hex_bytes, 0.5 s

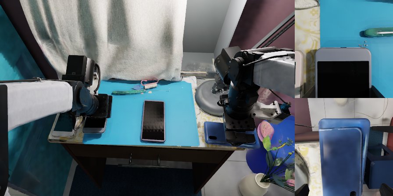R 234 520 273, 17 98 -2, -9 0 -100, 94. L -162 551 359, 3 90 44, 100 -1 -6, 68. Camera 581, -1 81 59, 100 1 0

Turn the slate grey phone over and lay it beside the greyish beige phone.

7D480A8C47F67F780E0007F480581780080080065C
